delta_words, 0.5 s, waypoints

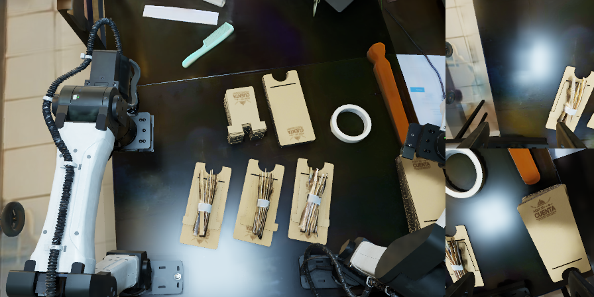R 412 737 241, 5 99 13, 95 0 -32, 89. L -178 711 266, 0 99 17, 100 0 3, 59. Camera 918, 0 94 33, 100 0 0

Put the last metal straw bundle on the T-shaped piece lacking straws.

done
